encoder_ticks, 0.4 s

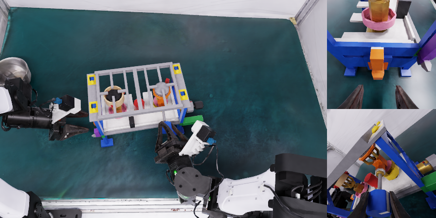R joints 75 99 22 68 58 52, 226 -20 131, 96 28 -8, 14 -68 -72, 31. L joints 13 103 48 -42 58 98, 273 221 52, 13 -85 -51, -99 -16 2, 44. Camera -14 21 724, 44 -5 -90, -2 -100 5
2904,3174,2295,2823,2709,2638,31,2195,3223,2589,1570,2714,3159,44

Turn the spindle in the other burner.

2904,3168,2297,2809,2708,2636,55,2195,3223,2589,1570,2714,3159,45
